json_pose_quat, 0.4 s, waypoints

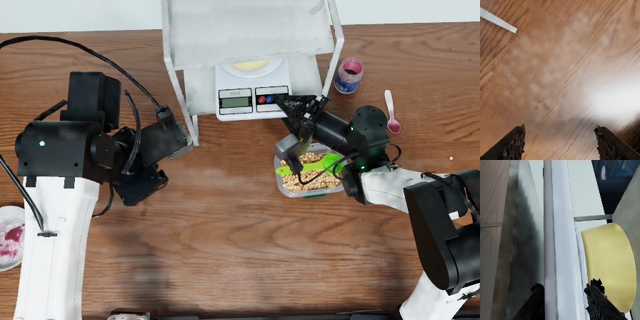R 423 -15 203, 56 83 -1, 1 0 100, 23. L 256 198 279, 21 -22 -95, -84 -55 -6, 43. Camera 33 40 911, 36 3 -93, -1 -100 -3
{"right": {"position": [0.423, -0.015, 0.203], "rotation": [0.201, 0.210, 0.678, 0.675], "gripper": 0.023}, "left": {"position": [0.256, 0.198, 0.279], "rotation": [0.046, 0.866, -0.475, 0.148], "gripper": 0.043}}

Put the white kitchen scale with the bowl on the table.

{"right": {"position": [0.423, -0.016, 0.205], "rotation": [0.205, 0.202, 0.677, 0.677], "gripper": 0.000}, "left": {"position": [0.257, 0.198, 0.280], "rotation": [0.045, 0.868, -0.472, 0.150], "gripper": 0.044}}
